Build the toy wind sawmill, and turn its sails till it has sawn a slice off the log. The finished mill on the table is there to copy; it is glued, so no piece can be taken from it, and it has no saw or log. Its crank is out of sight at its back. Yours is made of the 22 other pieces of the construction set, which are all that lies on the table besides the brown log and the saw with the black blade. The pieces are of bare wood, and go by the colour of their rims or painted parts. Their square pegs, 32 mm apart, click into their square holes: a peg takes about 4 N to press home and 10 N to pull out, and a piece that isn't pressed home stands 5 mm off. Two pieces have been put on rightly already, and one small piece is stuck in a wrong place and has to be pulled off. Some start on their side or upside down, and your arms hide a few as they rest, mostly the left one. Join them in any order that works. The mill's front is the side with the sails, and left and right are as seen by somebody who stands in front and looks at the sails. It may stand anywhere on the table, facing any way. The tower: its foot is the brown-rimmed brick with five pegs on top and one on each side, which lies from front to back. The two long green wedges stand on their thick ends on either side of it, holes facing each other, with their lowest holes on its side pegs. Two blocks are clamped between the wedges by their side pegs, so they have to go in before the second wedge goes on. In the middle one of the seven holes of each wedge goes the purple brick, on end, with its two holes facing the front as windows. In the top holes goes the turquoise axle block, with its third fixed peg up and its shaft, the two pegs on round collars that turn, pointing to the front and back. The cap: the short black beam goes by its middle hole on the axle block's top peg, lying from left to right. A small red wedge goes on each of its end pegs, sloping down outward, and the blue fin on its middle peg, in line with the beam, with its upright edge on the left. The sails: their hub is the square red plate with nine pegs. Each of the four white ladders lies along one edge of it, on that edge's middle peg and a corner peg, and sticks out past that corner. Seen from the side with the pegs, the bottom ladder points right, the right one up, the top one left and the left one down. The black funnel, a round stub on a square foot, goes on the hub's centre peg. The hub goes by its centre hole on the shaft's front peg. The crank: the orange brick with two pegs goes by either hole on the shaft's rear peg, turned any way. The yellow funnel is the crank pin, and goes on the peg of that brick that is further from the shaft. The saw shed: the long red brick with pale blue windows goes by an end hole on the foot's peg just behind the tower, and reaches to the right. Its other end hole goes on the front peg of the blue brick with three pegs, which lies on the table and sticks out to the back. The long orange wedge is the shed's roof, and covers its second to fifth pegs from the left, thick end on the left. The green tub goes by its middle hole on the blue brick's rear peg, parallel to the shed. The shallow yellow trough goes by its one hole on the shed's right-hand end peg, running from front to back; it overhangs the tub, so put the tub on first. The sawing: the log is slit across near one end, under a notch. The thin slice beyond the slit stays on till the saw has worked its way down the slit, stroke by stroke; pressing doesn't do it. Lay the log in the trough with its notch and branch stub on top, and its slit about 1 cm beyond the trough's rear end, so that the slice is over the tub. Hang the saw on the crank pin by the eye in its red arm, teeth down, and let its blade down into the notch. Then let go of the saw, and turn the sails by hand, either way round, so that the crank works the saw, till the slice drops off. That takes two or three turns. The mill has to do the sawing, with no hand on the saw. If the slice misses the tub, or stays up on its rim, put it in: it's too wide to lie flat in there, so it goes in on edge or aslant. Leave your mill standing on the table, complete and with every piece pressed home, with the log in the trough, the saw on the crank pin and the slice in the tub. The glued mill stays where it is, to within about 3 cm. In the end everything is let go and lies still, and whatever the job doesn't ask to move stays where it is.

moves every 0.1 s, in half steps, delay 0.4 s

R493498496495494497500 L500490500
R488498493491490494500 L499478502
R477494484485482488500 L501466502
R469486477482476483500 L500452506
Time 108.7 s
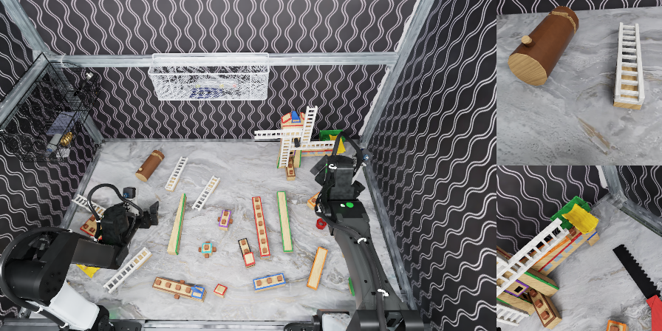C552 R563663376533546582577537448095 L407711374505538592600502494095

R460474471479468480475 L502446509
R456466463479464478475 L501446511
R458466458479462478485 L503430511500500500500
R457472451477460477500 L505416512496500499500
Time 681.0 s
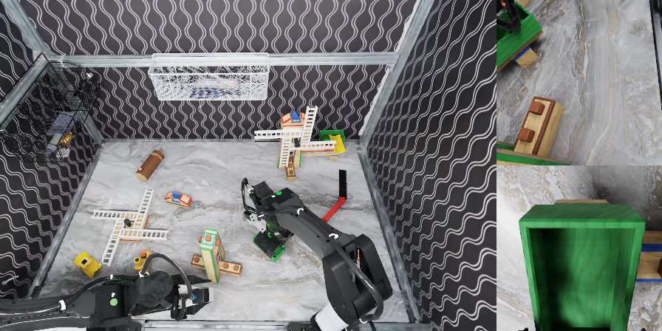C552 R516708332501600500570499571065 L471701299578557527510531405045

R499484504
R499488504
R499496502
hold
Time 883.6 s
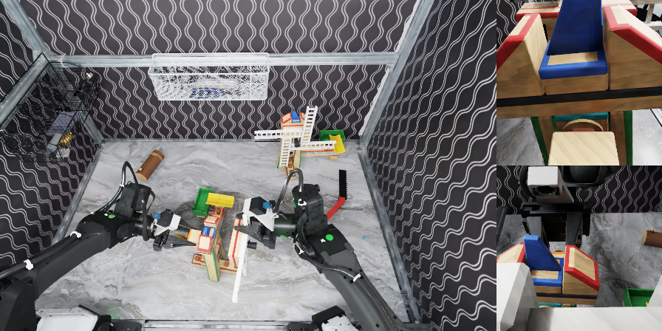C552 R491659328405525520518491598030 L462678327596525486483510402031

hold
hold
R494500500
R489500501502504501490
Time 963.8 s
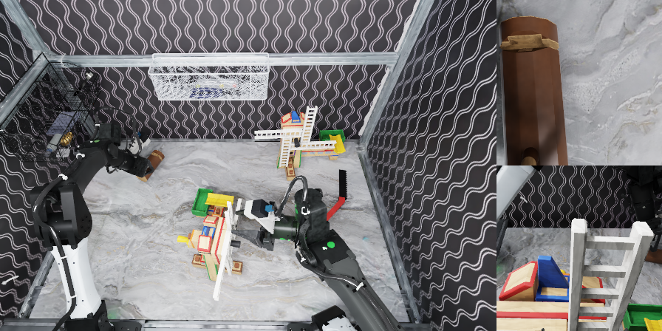C552 R490655325404518521519488597046 L401706409527586544590494457066

L478510536510494511500
L480512536510494511500
L484512535508496510500
L485512533508496510500
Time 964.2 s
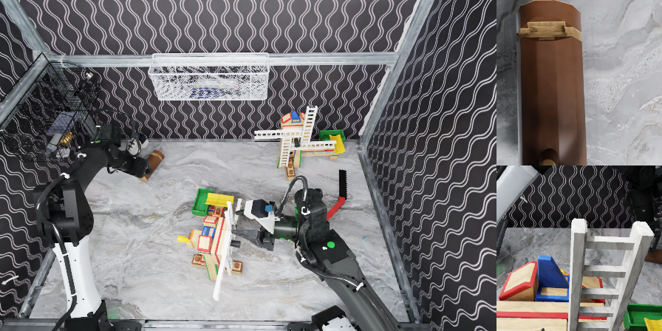C552 R490655325404518521519488597046 L398709410523587543592496461066

L486506529508496508500
L485502527508496508500
L485498525508496508500
L486498523508496508500
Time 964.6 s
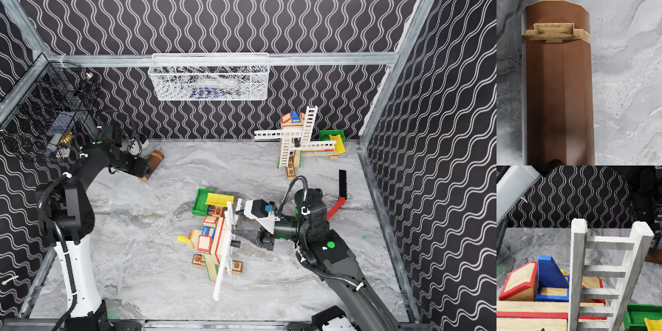C552 R490655325404518521519488597046 L398711412522587544592496462066

L487498524508496508500
L486498523508496508500
L487500519506498508500
L490500514505498505500
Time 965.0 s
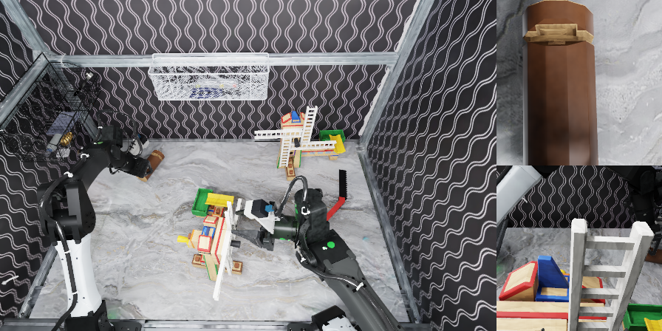C552 R490655325404518521519488597046 L398712413521587544592497462066

L495498509
L498496506
L499496502
hold
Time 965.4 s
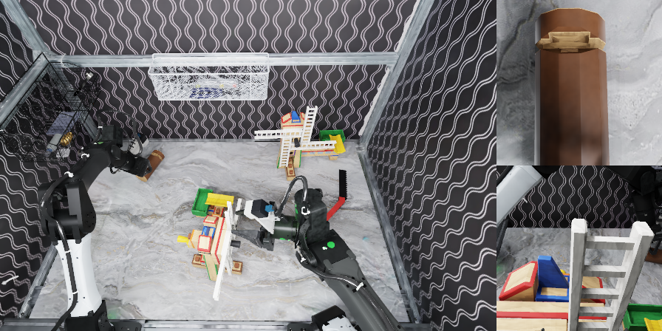C552 R490655325404518521519488597046 L396712415519587546593500463066

hold
hold
L503512505
L503522511
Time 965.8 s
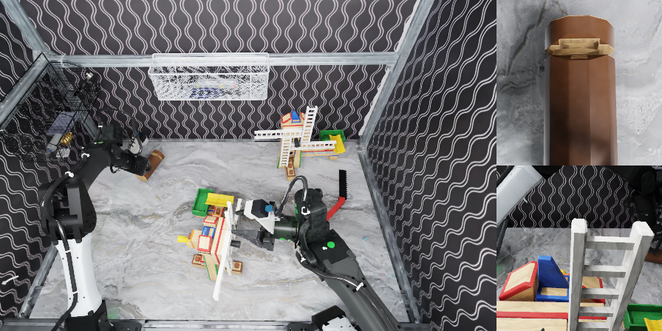C552 R490655325404518521519488597046 L396712416517586548593502464066

L504534518
L506540518
L505530514
L507520514
L508512515
L510510515
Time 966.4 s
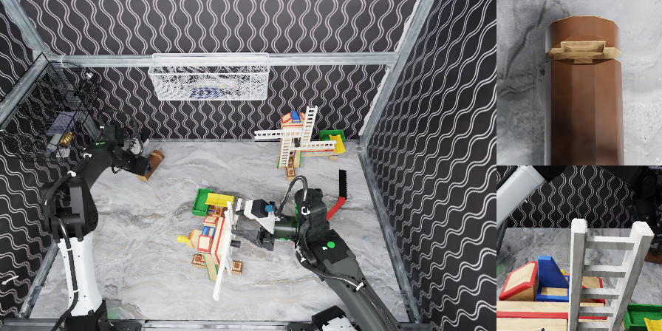C552 R490655325404518521519488597046 L395714417517586547593502464066

L510512511
L508514508
L508516508
L508514508
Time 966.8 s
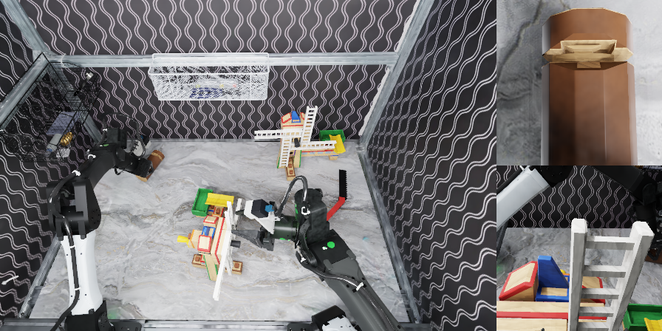C552 R490655325404518521519488597046 L396719419517587547593501463066

L506512508
L507508506
L507504506
L505502503
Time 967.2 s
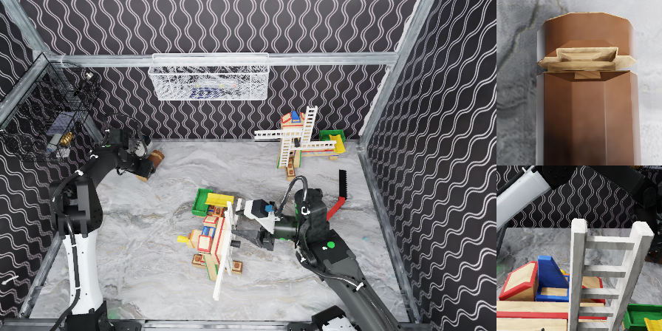C552 R490655325404518521519488597046 L396721420517586547593502463066

L506502502
L506502502
L506504502
L504504499
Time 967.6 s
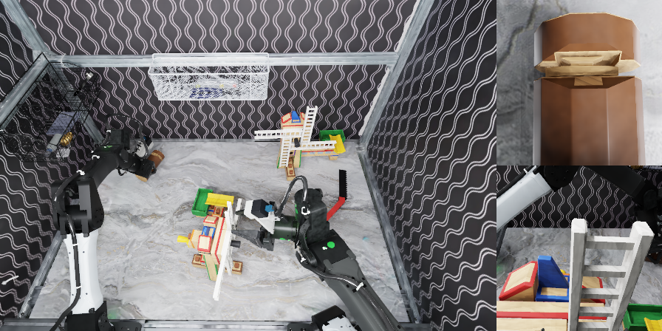C552 R490655325404518521519488597046 L396723421517586547593502463066

L504502499
L500502500
hold
hold
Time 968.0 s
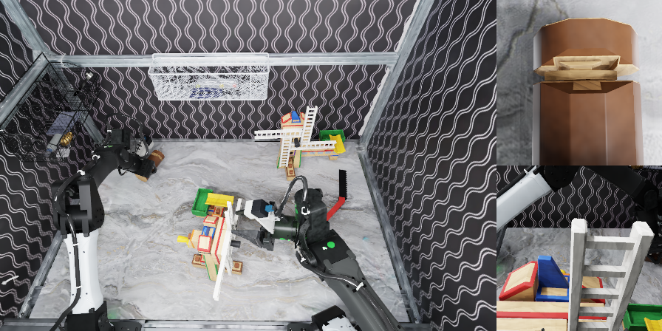C552 R490655325404518521519488597046 L397723421517586547593502463066

L498500499498500499460
L498500499498500499460
L498500499500500500460
L499500498498500499460
L499500496498500499460
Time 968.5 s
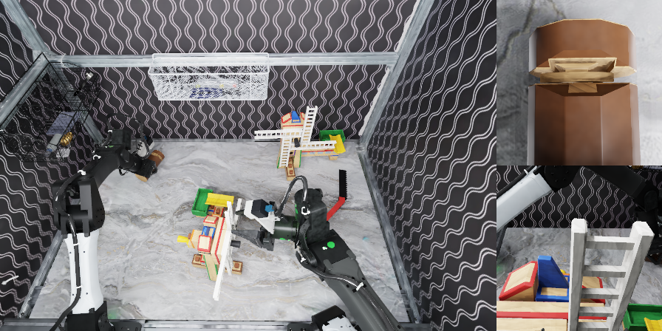C552 R490655325404518521519488597046 L397723421517586547593501463059

hold
hold
hold
hold
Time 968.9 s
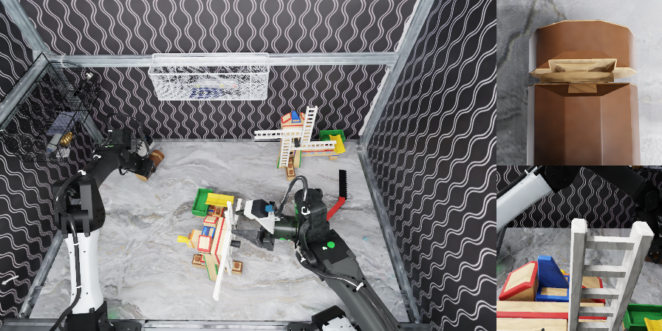C552 R490655325404518521519488597046 L397723422517586547593501463052

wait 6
L501486498
L501472498
L507454496498496499490
L513436497499490498490
L524432494495478497490
L536430491493468496490
L545432485491460495490
L545432479489454495490
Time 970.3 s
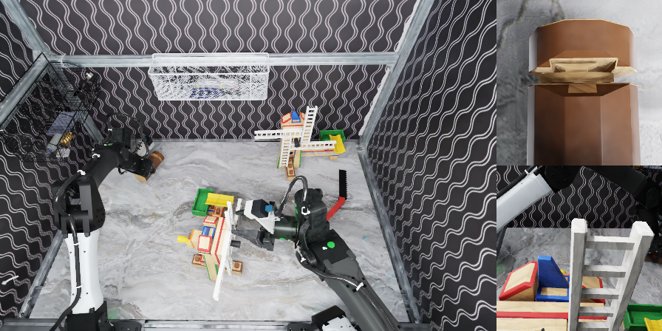C552 R490655325404518521519488597046 L397722419518589543593499464052

L539428477491448495490
L533422478492446498490
L529420477496444501490
L528418472497444503490
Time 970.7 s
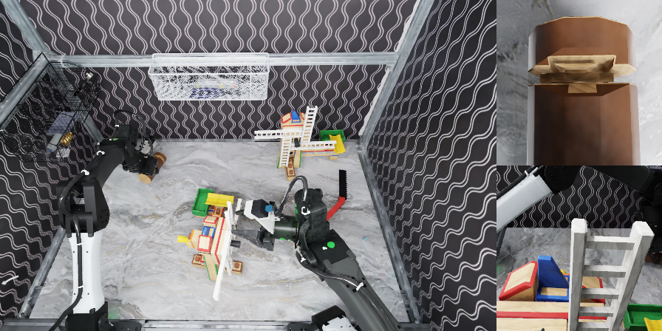C552 R490655325404518521519488597046 L404719415514593534597494477052

L529420470499442504490
L527418468500442506490
L523418469504442507490
L521420468506442510490
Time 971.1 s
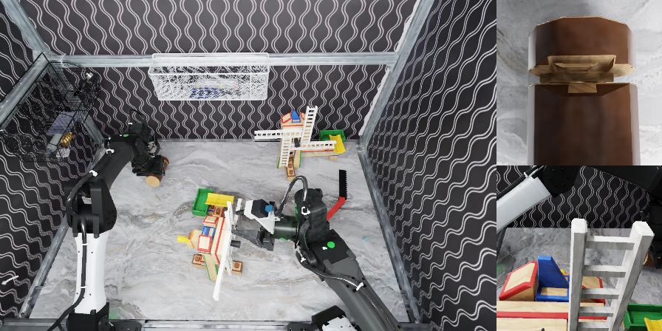C552 R490655325404518521519488597046 L411716409507597525600493501052

L519426468507440512490
L518434465508440515490
L516442465510440515490
L512448464512440518490
